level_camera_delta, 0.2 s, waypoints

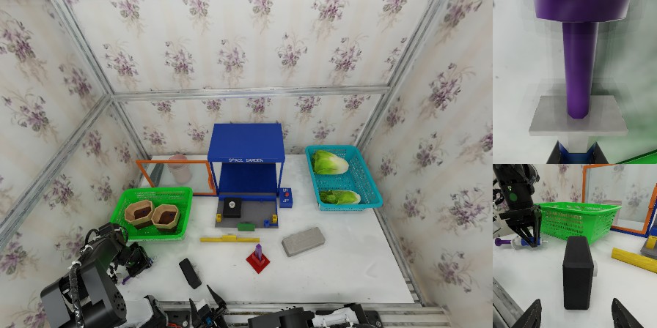R -173 805 130, -59 0 81, 81 -3 59, 61. L -400 837 242, 13 98 11, -66 0 75, 22. Camera 860, -2 75 66, 100 3 0

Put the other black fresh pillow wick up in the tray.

R500500500499500500499 L501474498500501501493
